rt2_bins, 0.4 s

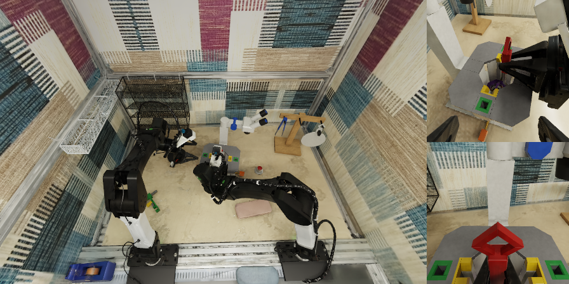R 369 23 189, 96 -22 -20, -22 -98 2, 14. L 375 135 229, 9 -87 -48, -99 -10 0, 80. Camera -112 56 884, 63 -1 -77, -3 -100 -1

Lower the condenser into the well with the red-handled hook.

0 128 128 128 128 128 128 255 128 128 128 128 128 128 36
